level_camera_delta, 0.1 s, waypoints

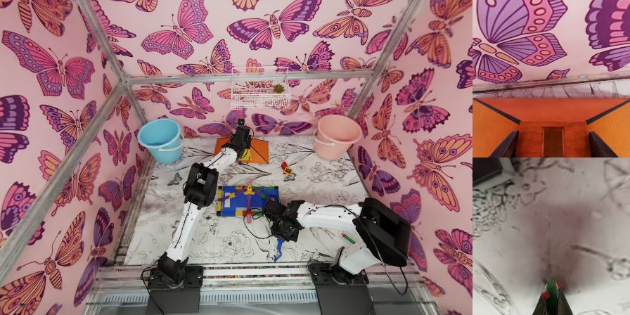R 178 854 264, 1 100 4, 93 0 -36, 7. L 15 758 752, 7 50 86, 100 1 -9, 56. Camera 872, -1 78 63, 100 2 0

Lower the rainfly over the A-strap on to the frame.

R510440510500501499493 L500440450499501499484
